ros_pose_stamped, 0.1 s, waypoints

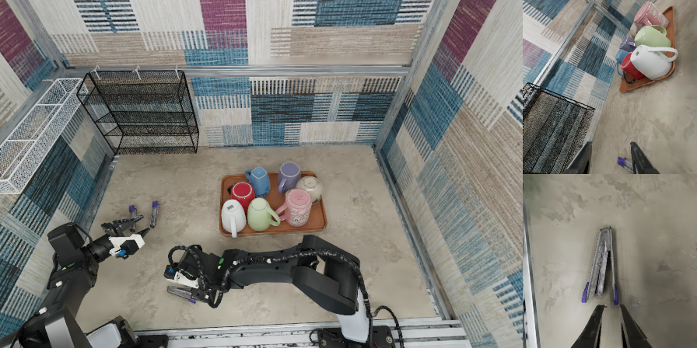R 148 132 44, 11 49 -87, 98 -17 2, 18. L 289 281 174, 70 -69 -20, -49 -27 -83, 39. Camera -123 -58 883, 64 -1 -77, -3 -100 -2
right_pose: {position: {x: 0.1477, y: 0.1318, z: 0.0440}, orientation: {x: -0.738, y: -0.623, z: -0.205, w: 0.156}}
right_gripper: {position: 0.0176}
left_pose: {position: {x: 0.2891, y: 0.2809, z: 0.1737}, orientation: {x: -0.488, y: 0.600, z: -0.630, w: 0.072}}
left_gripper: {position: 0.0390}

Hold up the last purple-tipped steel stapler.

right_pose: {position: {x: 0.1507, y: 0.1279, z: 0.0408}, orientation: {x: -0.717, y: -0.651, z: -0.190, w: 0.162}}
right_gripper: {position: 0.0180}
left_pose: {position: {x: 0.2885, y: 0.2802, z: 0.1740}, orientation: {x: -0.490, y: 0.599, z: -0.629, w: 0.073}}
left_gripper: {position: 0.0398}
